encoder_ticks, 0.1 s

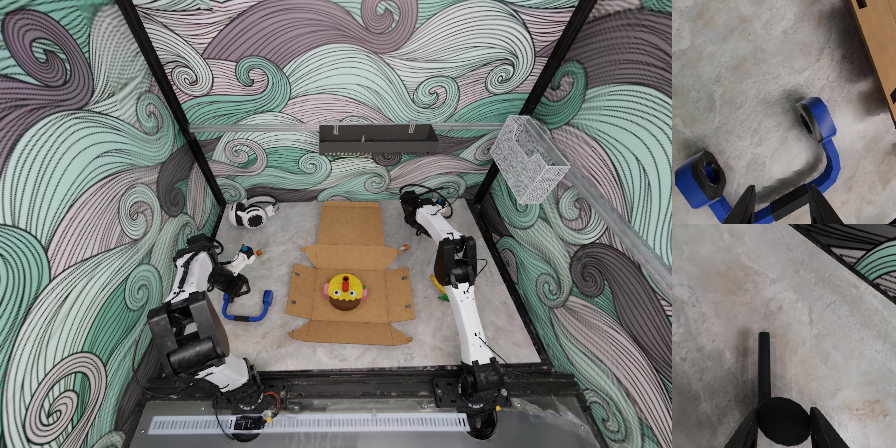R joints 9 155 140 -65 45 55, 555 -332 39, 23 -68 -70, -80 -54 26, 33. L joints 24 89 64 -62 20 51, 276 360 104, 18 -29 -94, -49 -85 17, 34. Camera -128 62 890, 65 0 -76, -1 -100 -1
2155,3812,3639,1309,2563,2672,33,2317,3059,2776,1343,2272,2627,34

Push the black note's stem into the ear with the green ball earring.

2160,3800,3649,1312,2610,2239,0,2272,3048,2749,1351,2367,2723,39
